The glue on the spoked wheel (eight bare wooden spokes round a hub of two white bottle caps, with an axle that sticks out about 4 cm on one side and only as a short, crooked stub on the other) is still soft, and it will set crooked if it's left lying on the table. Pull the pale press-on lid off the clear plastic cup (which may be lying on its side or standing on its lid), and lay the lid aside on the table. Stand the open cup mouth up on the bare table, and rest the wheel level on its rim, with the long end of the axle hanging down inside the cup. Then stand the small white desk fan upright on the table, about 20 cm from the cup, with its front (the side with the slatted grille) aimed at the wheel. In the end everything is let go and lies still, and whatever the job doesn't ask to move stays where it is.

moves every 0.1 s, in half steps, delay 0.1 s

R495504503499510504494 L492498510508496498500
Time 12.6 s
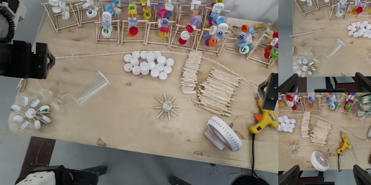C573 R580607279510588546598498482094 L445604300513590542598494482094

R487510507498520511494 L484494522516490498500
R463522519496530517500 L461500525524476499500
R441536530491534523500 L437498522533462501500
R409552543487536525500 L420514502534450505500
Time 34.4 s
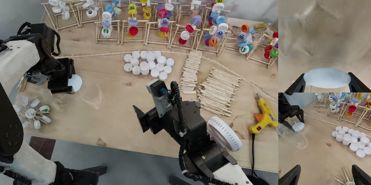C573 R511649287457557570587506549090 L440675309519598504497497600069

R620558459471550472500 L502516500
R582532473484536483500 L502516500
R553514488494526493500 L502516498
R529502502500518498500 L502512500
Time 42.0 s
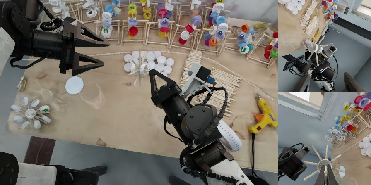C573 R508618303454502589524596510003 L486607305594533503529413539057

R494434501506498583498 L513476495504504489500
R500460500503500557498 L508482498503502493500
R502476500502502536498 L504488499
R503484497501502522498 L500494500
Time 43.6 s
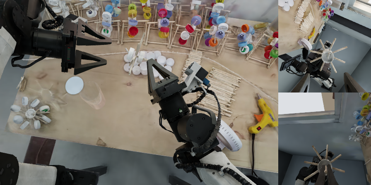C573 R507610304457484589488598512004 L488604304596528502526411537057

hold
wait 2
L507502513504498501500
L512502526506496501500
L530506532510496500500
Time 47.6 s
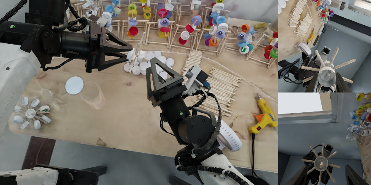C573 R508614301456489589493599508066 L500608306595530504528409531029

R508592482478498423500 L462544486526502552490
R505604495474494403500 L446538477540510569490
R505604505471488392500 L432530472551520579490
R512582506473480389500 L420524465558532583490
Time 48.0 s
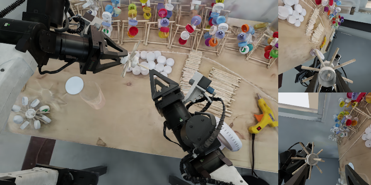C573 R510625299457512589524597499066 L495613305586550509548414516029

R518566498473472389500 L413526460556540586490
R530564479469464390500 L410532457552550587490
R541564462465458391500 L410532457550558587490
R555560443461452392500 L413532460548566584490
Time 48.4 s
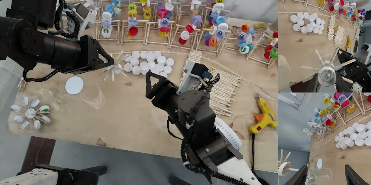C573 R513634300462544582568573493066 L485615301564575515576439479029

R564556430458448395500 L414532464545570582490
R577550415453444400500 L425532466537568574490
R587546406447442403500 L432536464527564566490
R602542397442440407500 L446542463512550553490
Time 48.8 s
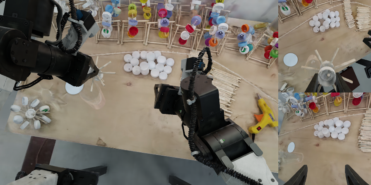C573 R524640291476574563596527504066 L475617296539589523576483438029

R609538391438438407500 L458542467501538543490
R622530386433438411500 L469536472496524528490
R630520385429438414500 L478528476492512518490
R634512388425442423500 L483522477491506512490
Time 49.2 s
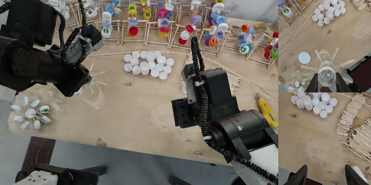C573 R540644279497593536596492528066 L472621293529593522567497425029

R633504390423444431500 L485518481490502510490
R616498406430454444500 L487518480490500509490
R598494418437464457500 L487518480487498507490
R570492439452476470500 L487518480487498507490
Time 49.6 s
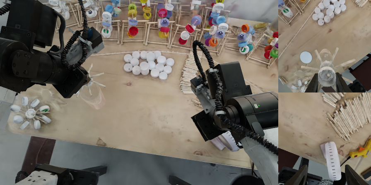C573 R557645267519598510584479550066 L471621293528593522566498425029

R550490456465484479500 L490516484489498507490
R530490469475490487500 L493514487491498504490
R521490473482494492500 L496510493494498501490
R515490476484496493500 L499506496
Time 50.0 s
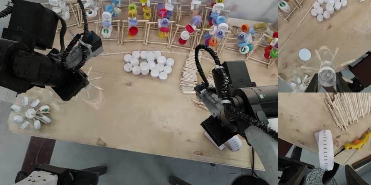C573 R562645264524597503580479556066 L470623291526595519566497425029

R513490477486496493500
R511490477486498493500
R511490477486498493500
R510492479487498495500
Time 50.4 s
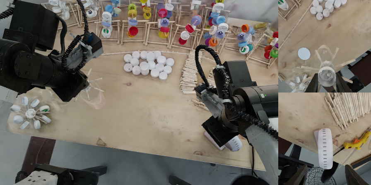C573 R563645264525597501579479557066 L470623290526595518566497425029

R506496482489498496500
R505500487491500498500
R503500493
hold
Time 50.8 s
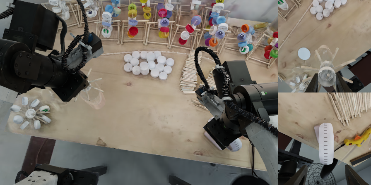C573 R564644261527596497578480559066 L470623290526595518566497425029

hold
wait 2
L503504512504500499490
L505508523508500498490
L504528528510502498490
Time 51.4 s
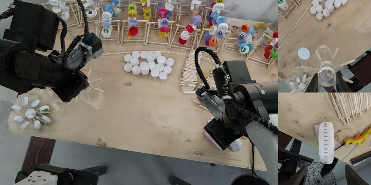C573 R564644261527596496578480559066 L470624290525595517566496425029

L506540534512502497490
L504552526510502498490
L501550522510502498490
L501538520512500497490
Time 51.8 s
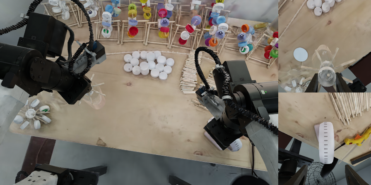C573 R564644261527596496578480559066 L470635290525596514566494425029

L501524520514500497490
L501510520514500497490
L500504518514502497490
L502498516512502497490
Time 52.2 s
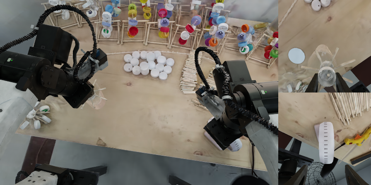C573 R564644261527596496578480559066 L470641290524596513566494425029

L501496514512502497490
L501490514512500497490
L501488514512500497490
L499488515510502498490
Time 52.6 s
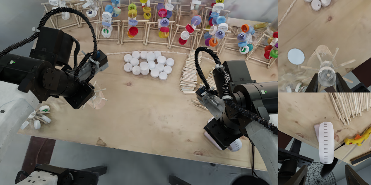C573 R564644261527596496578480559066 L470642290525596514566494425029

L499488515510502498490
L501490514510502498490
L501490512510502498490
L500492510506502499490
L499496506
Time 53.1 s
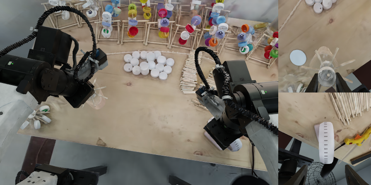C573 R564644261527596496578480559066 L470640291525595518566496425029

hold
hold
hold
R500508510506498501500 L502500500500500500526
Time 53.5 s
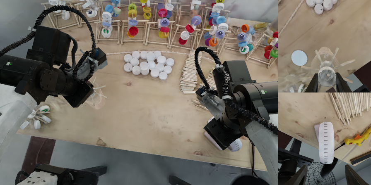C573 R564644261527596496578480559066 L469640291525595518566497425029

R502514520511494502500 L501500496498500500526
R509534521511494502500 L497496486494502501518
R516554515508494500500 L494490475488502503500
R518568496502494500500 L486462464486502503500
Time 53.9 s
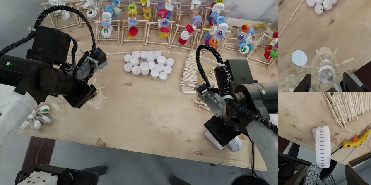C573 R565648264526596499578479558066 L469640291525595517565497424053

R520568487500496500500 L480434455484502502500
R515554484498496500500 L477410462492500500500
R511538485498498500500 L479404464494500499500
R504520491 L487424470496500499500
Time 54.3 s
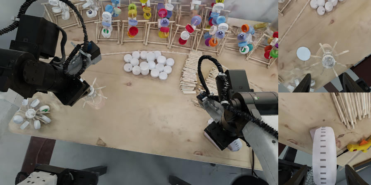C573 R568657261526596496579481559066 L466628291524595519566498425053

R502514491 L493440477497500497500
R500510492 L499470476493502497500
R500508490 L501488475491502498500
R500508490 L503496477491502498500
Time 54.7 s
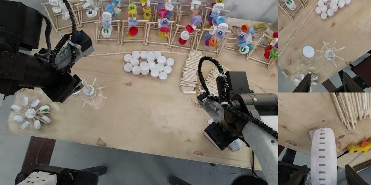C573 R568657261526596497579480559066 L465621290525594521566500425053

R500508490 L502496481493500497500
R500504492 L502496481493500497500
L502496483493500497500
L503496485
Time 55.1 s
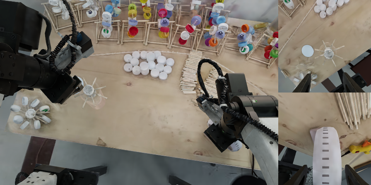C573 R568658260526596497578481560066 L465621289525595519566498425053

L502496489
L501496496
L502496498
hold
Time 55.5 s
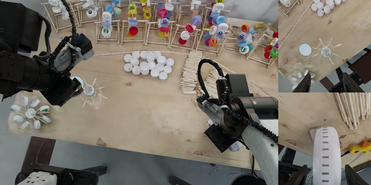C573 R568658260526596497578481560066 L465621288526595518566496425053

hold
hold
hold
R500502500500500500460
R500500500500500500460
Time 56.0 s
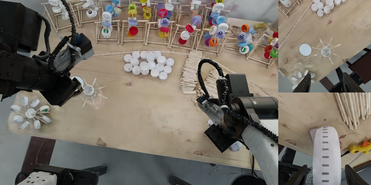C573 R568658260526596497578481560048 L465620288526595518566496425053

R500500500500500500473
R500500500500500500490
R500500500500500500490
R500500500500500500490
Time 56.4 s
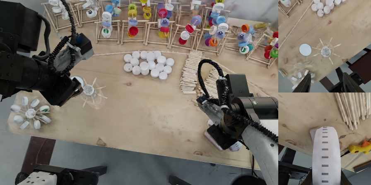C573 R568658260526596497578481560031 L465620288526595518566496425053

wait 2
R499500494498500500490
R500498490496500499490
R499488488494496499490
R497476486492492500490
R490462492492476500490
R481446498492460502490
R461438511498436502490
R445438521502416502490
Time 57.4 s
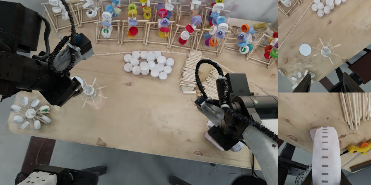C573 R566655261526596499569482570031 L465620288526595518566496425053

R428450516502402502490
R423460511500394500490
R416468511500392500490
R411472514500390502490
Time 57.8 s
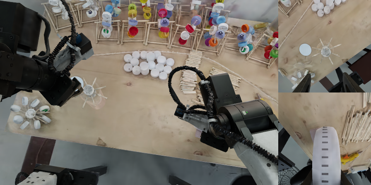C573 R556650263524596511532482593031 L465620288526595518566496425053

R404478518502388502490
R397480523507388505490
R385484528510386506490
R378486530512388508490
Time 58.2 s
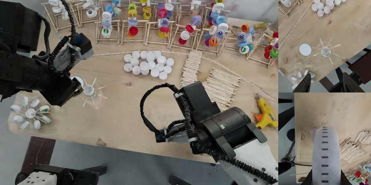C573 R540650263514597519471485595031 L465620288526595518566496425053

R372494525510390508490
R368502522508394508490
R379508517506410507490
R390510513506424507490
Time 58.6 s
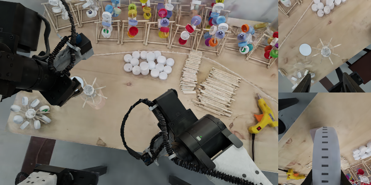C573 R523652264501597524428485568031 L465620288526595518566496425053

R416502511506448507490
R435498511504464507490
R455494510504480507490
R464490512504488507490
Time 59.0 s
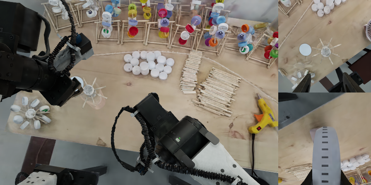C573 R516654263497597523416485552031 L465620288526595518566496425053

R468486511504492507490
R470486511504494507490
R470486511504494507490
R470486511504494507490
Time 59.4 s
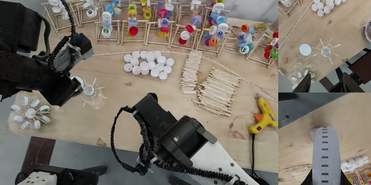C573 R515654264496597523415485550031 L465620288526595518566496425053

R474486512504496507490
R482490510503498505490
R491494506
R496500501
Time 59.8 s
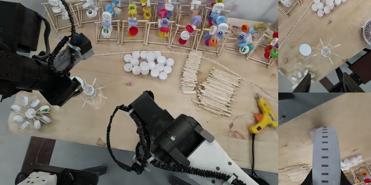C573 R512653265493597524415482549031 L465620288526595518566496425053

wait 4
R500506500
R500512500
R502512500
R503518497
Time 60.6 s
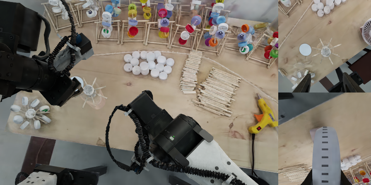C573 R511652266492597525415481548031 L465620288526595518566496425053

R505524495
R507530494
R510536491
R510536490
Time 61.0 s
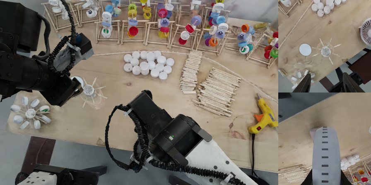C573 R511654266492596526415480548031 L465620288526595518566496425053

R510536490
R508534492
R508534492
R508534492
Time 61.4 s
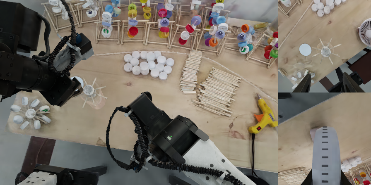C573 R511656266492596526415480548031 L465620288526595518566496425053

R510534491
R510532490
R510528490
R500500500500500500490
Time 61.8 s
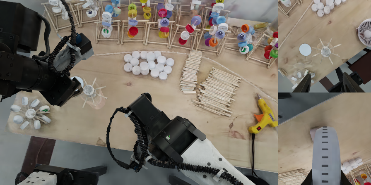C573 R511658266492596526415480548031 L465620288526595518566496425053

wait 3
R502500500500500500526
R503502497500500498526
R508500490495500497518
R516498480492500494500
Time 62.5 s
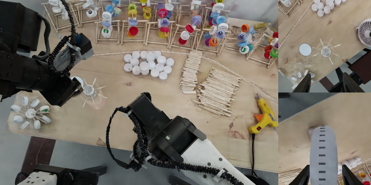C573 R510657267491596527415479548056 L465620288526595518566496425053

R519482477492502494500
R521468477493502495500
R540448485494510501500
R556432492499518506500
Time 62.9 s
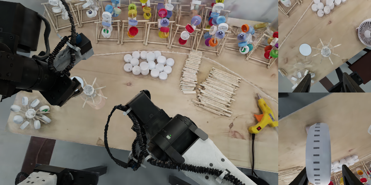C573 R509653268489595528415477547056 L465620288526595518566496425053

R592428506499534506500
R618432514499546504500
R641454515491556498500
R649472507484560491500
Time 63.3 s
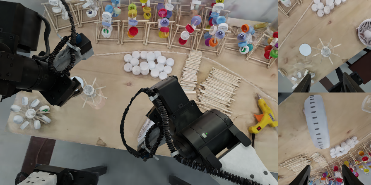C573 R523639276490593536429468563056 L465620288526595518566496425053

R633488497479554488500
R615496490477548489500
R583508485477536489500
R564516483479528490500
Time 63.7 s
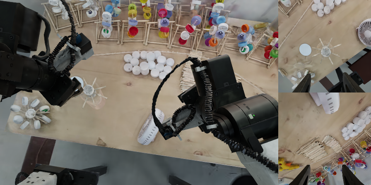C573 R540635280500594534446471579056 L465620288526595518566496425053

R540516479482518492500
R530514477486514493500
R523514476486510493500
R523514474487510495500
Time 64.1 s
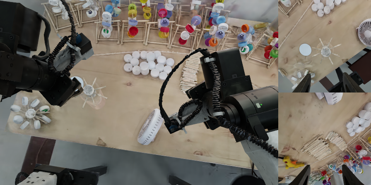C573 R543636280502595532449473581056 L465620288526595518566496425053

R523514474487510495500
R523514476488510492500
R520512479488508494500
R513510485491506496500
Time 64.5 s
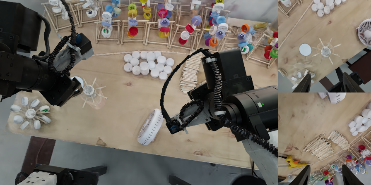C573 R544636279504595530451476584056 L465620288526595518566496425053

R509508488493504497500
R505506493
R502504498
hold
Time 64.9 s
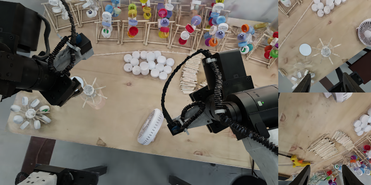C573 R546637277505596527452479585056 L465620288526595518566496425053

hold
hold
hold
hold
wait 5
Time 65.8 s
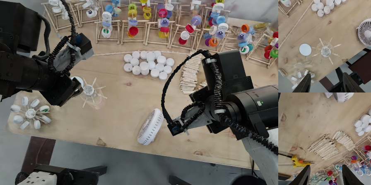C573 R546637277505596526452479585056 L465620288526595518566496425053

hold
hold
hold
hold
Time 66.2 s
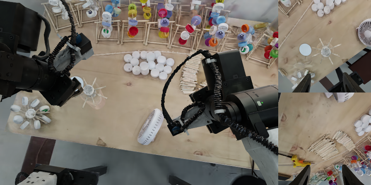C573 R546637277505596526452480585056 L465620288526595518566496425053

done
